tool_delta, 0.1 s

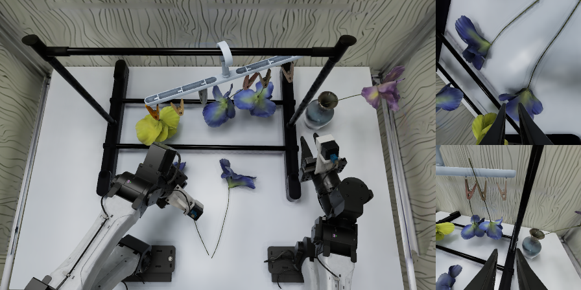R 211 733 272, -22 14 97, 97 -5 23, 30. L -118 863 193, 28 93 24, -63 37 -69, 21. Camera 974, -1 94 33, 100 2 0

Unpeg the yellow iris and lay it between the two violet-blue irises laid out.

R500500500500500500501 L480474471547514466501
